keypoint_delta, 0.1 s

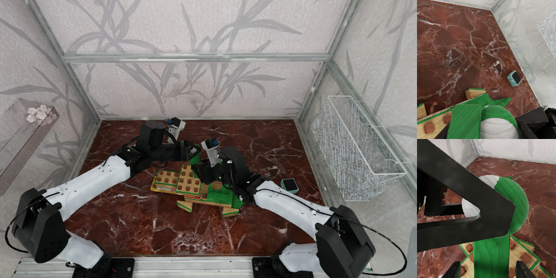R -37 657 429, -70 43 56, 70 32 63, 49. L -58 622 470, 75 49 44, 66 -61 -44, 52. Camera 876, 0 77 64, 100 1 0

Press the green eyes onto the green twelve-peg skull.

R494499506505497510500493503 L500500500473526518527474482
